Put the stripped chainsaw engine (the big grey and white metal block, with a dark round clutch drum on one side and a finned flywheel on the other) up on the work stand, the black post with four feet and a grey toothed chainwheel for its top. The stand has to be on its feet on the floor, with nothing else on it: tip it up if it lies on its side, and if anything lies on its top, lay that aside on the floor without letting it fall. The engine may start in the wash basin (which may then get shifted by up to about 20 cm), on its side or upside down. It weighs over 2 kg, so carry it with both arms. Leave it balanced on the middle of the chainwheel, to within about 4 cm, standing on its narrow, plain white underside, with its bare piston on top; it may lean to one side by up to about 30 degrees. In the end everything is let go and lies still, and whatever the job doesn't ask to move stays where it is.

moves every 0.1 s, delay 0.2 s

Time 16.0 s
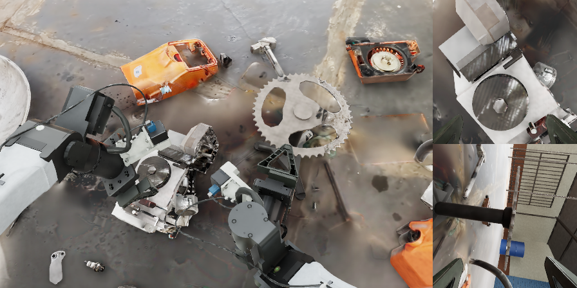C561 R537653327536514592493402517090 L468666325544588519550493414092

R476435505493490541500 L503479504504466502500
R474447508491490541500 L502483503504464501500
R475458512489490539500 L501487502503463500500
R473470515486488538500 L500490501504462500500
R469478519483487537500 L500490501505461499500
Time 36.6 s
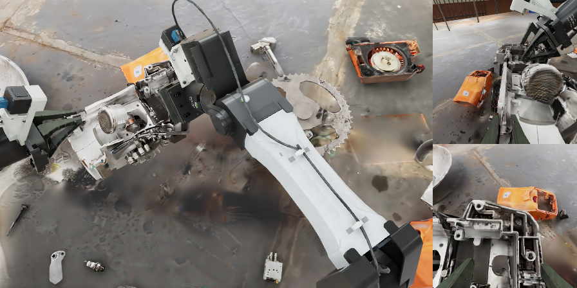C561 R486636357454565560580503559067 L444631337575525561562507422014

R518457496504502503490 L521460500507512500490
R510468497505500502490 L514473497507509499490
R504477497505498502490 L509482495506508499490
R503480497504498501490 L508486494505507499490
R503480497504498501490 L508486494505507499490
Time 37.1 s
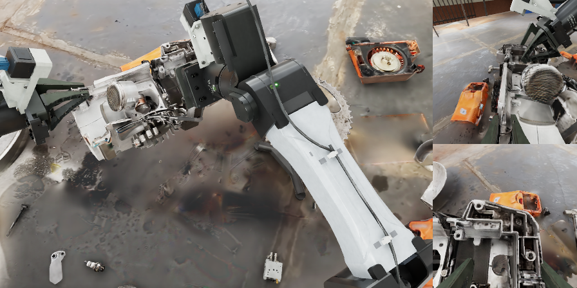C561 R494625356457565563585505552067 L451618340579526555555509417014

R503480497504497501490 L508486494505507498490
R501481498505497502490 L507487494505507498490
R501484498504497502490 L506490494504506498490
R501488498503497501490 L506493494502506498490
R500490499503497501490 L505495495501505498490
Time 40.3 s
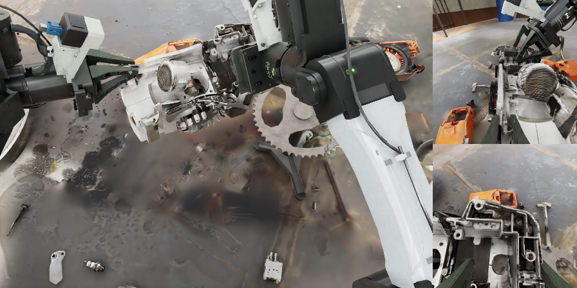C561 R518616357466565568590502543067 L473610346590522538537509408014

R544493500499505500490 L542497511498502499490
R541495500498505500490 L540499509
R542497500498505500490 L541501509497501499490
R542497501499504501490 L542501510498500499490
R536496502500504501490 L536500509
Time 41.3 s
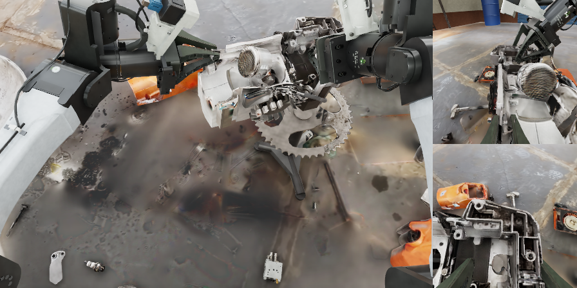C561 R551615360477569569594499533067 L505611354594520526526505404014

R529500502 L530503507499497499490
R529502503500501502490 L530505507499496500490
R523507503 L524510506498496500490
R517512503498500503490 L519514506497495500490
R510517503497500503490 L512519505496495500490
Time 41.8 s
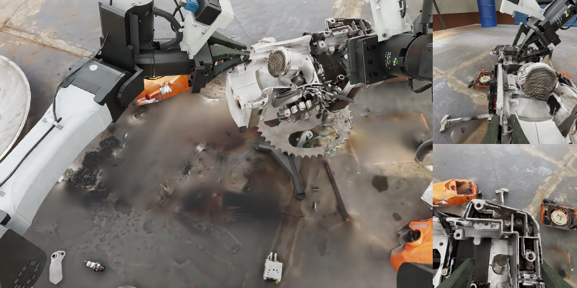C561 R563616360480569569595497530067 L516613356595518524523505403014

R505522503496499504490 L507522505495495501490
R502524501495499504490 L504524503494495501490
R501523498495500504490 L503523501494495501490
R501520497495500504490 L502521500494495501490
R501517496496500503490 L502519499495495501490
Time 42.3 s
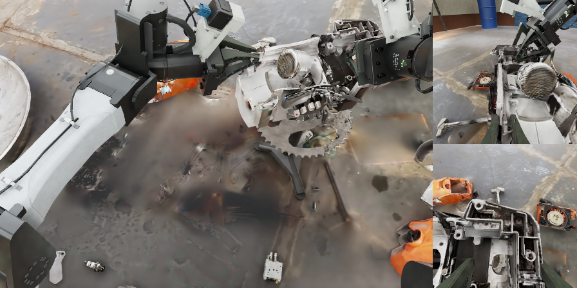C561 R566619362480570569595496531067 L520617358596517524524504403014

R501516496496500503490 L502518499495495500490
R501516495496500503490 L502518498495496500490
R500513495496500504490 L501514498495496501490
R500512495496500503490 L501514498495496502490
R500512495496500503490 L501514498495495502490
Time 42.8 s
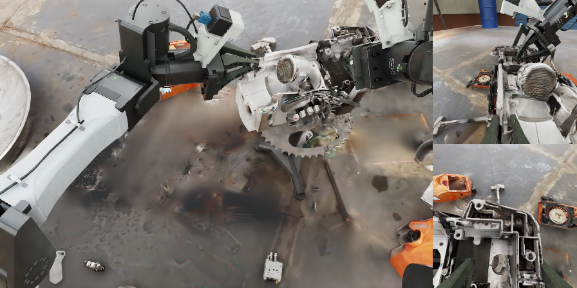C561 R566622363480570568595496531067 L520620358596516524524503403014

R500512495496500503490 L501514498495495502490
R500512495496500503490 L501514498495496502490
R500512495496500503490 L501514498495496502490
R499512495496500503490 L501514498495496502490
R499510496496500502490 L500513498496495502490
R499509496496500502490 L500513499495496503490
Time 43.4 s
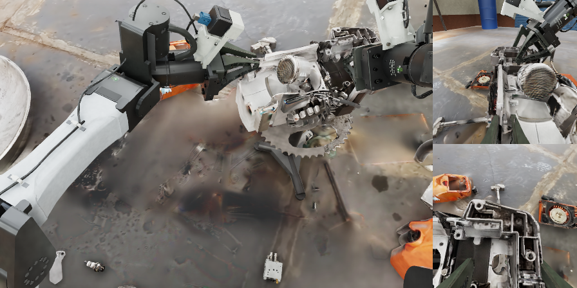C561 R567623362480570568595497531067 L520620358596516524524503403014

R499508497497501502490 L500513501496497502490
R500506499 L501511503497497502490
R499505500 L500511503497498502490
R499504501 L500511504498498502490
R499504501 L500510504498498502490
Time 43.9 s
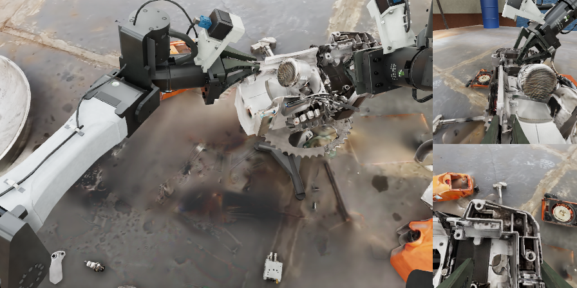C561 R567624361478571567595500531067 L520620356595516526526501403014

R500504501 L500510504498498502490
R500503501 L500510504
R501503501 L500509504
R501503501 L500509503
R502503501 L500509503
R502502501 L500508503
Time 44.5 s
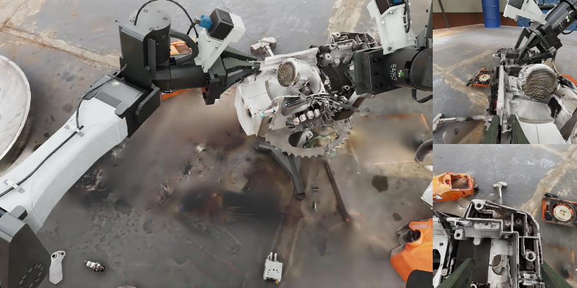C561 R567624361478571567595500531067 L520620357595517527527501404014

R502502501 L500508503
R501502501 L500508502
R501502501 L500508502
R501502501 L500507502
R501502501 L500508502
R501502501 L500507502
R501502501 L500506502
R501502501 L500507502
R501502501 L500506502
L500506502
L500506502
L500506502
L500506502
L500505502
L500505501
L500505502
L500505502
L500505501
R500501500499500500525 L500505501500500500539
R500501500499500500525 L500505501499500500539
R500501501500499499521 L500502502500500500527
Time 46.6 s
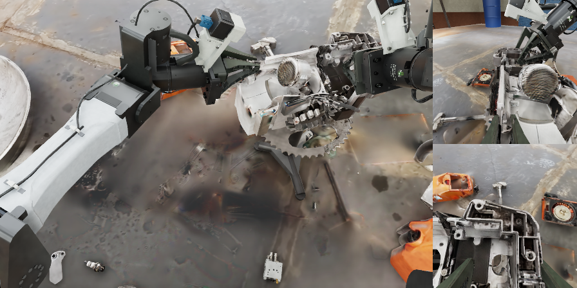C561 R567624361478571567595500530068 L520621357595517527528500404020

R500506500499497498500 L499491504503500498500
R500507500498497498500 L499490504503500498500
R500507500498497498500 L499490504503500498500
R502500494499497498500 L491489502503500499500
R504495489499498498500 L484488499
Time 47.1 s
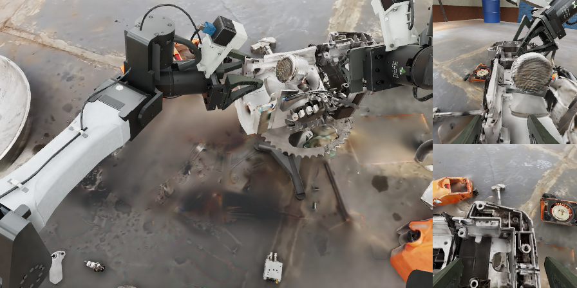C561 R567623362479570568596501528090 L521625356595520526527498404052

R506482481 L475486494
R507469475 L463483491
R510457475507499500500 L459475487
R510454476510499500500 L460465484504500498500
R507459478509499501500 L466463483504500498500
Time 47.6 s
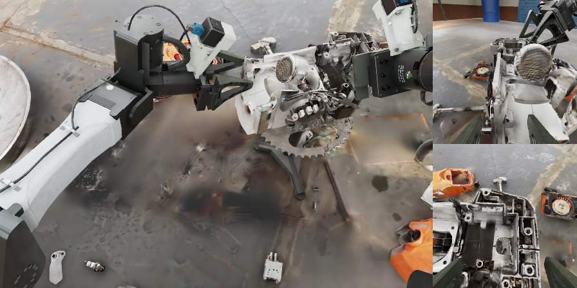C561 R568620356479573565595500530090 L515625356595520525527497404052

R505465480507498501500 L470468483503501499500
R504473484505498501500 L475475485
R503478487505498501500 L478478488
R502485491503499501500 L484480490503500499500
R501491493 L489481491504500499500
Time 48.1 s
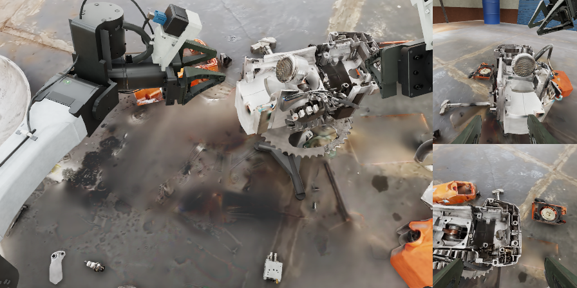C561 R571605349480566572595496530090 L504617353595520525527497404052

R500495495 L492483491504500499500
R501498496 L492484492503499499500
R501498496 L492484492503499499500
R501498496 L492484492503499499500
R500498497 L493488493
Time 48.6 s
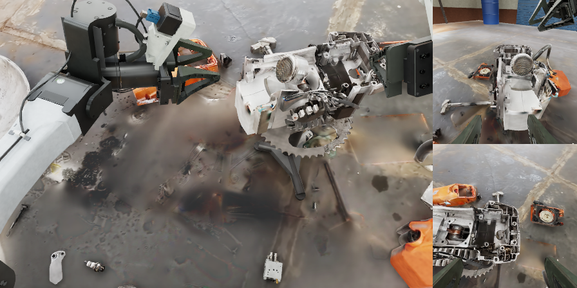C561 R571603348480564574595496530090 L502616353595519525526498403052

R500497498 L496496497
R500498498 L499503500
L500506502
L500505502
L500504502
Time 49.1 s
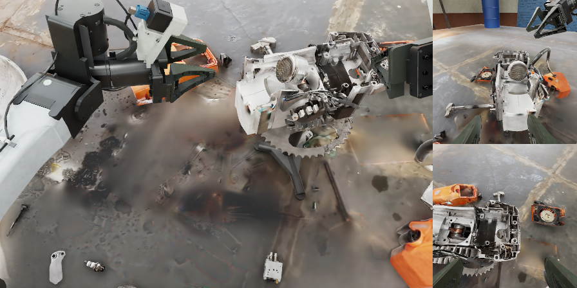C561 R571602347479564574595497531090 L501611350595517526526501404052

L500503501
L501503501
L501502501
L501502501
L501502501
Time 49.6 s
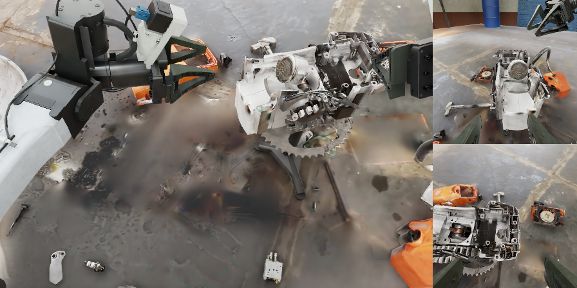C561 R571602347479564574595497531090 L500612350595517526527500404052

L500502501
hold
hold
hold
hold
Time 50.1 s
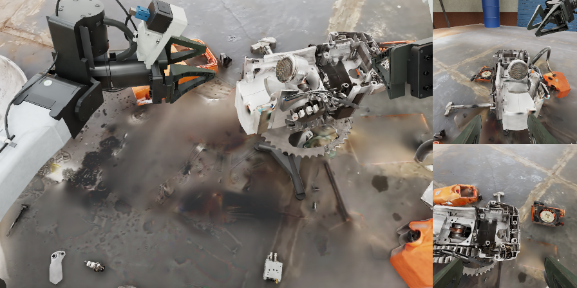C561 R571602347479564574595497531090 L500612350595517526527500404052

hold
hold
hold
hold
hold
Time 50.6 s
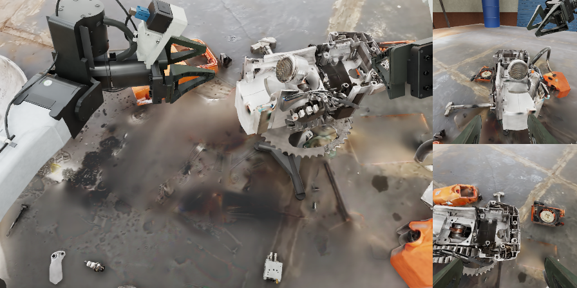C561 R571602347479564574595497531090 L500612350595517526527500404052

done
